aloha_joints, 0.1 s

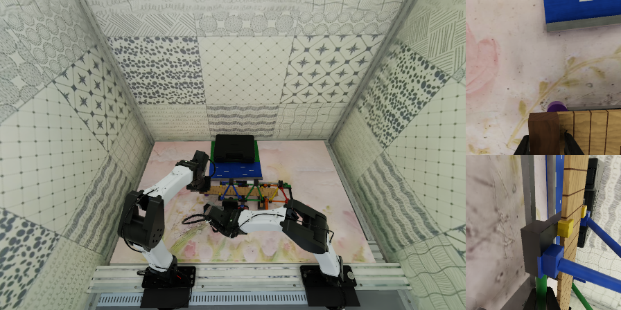R joints 69 120 76 -17 56 -34, 294 67 77, 86 -5 -51, 51 -3 86, 8. L joints -18 98 71 -49 -3 -14, 347 204 96, 23 -3 -97, -7 -100 2, 29. Camera -99 53 877, 64 0 -77, -1 -100 -1
[-0.313, 1.703, 1.246, -0.861, -0.044, -0.238, 0.32, 1.207, 2.100, 1.334, -0.290, 0.979, -0.590, 0.09]

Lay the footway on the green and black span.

[-0.342, 1.716, 1.257, -0.859, -0.064, -0.276, 0.31, 1.207, 2.100, 1.334, -0.290, 0.979, -0.590, 0.00]
